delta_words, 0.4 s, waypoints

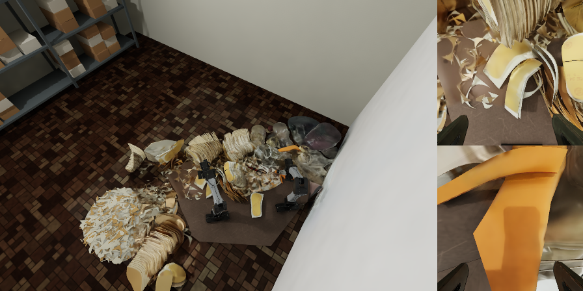R 664 1895 923, 34 93 16, 22 -25 94, 92. L -98 1652 821, -8 88 47, 99 1 16, 92. Camera 1973, 0 83 55, 100 0 0

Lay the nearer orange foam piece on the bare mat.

R right 5 down 20 away 7 tipleft 2 L right 0
